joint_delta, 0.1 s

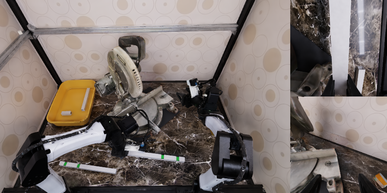R joints -9 89 53 17 -38 -12, 455 -273 218, 83 49 -26, 50 -86 -1, 61. L joints -55 95 72 -61 5 43, 172 35 108, -2 -14 -99, -99 14 0, 20. Camera -129 -65 882, 64 0 -77, -1 -100 -1

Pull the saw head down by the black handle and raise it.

R500500500500500500501 L556453498466495430480
